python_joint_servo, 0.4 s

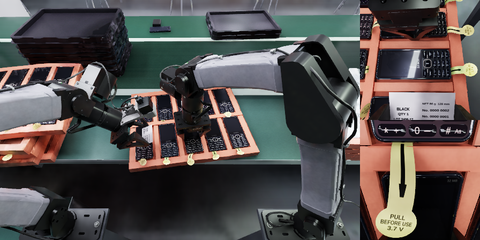R joints 47 118 90 -63 0 37, 259 -30 35, -4 -2 -100, 17 -99 2, 55. L joints -23 76 43 -32 36 51, 225 113 94, 9 -66 -74, -99 -14 1, 64. Camera -76 3 548, 61 1 -79, 0 -100 -1
right.servo_j([0.815, 2.067, 1.571, -1.099, 0.004, 0.638])
right.gripper.move(0.055)
left.servo_j([-0.404, 1.332, 0.757, -0.554, 0.622, 0.886])
left.gripper.move(0.064)

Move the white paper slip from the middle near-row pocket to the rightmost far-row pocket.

right.servo_j([0.812, 2.072, 1.562, -1.079, -0.006, 0.645])
right.gripper.move(0.047)
left.gripper.move(0.060)
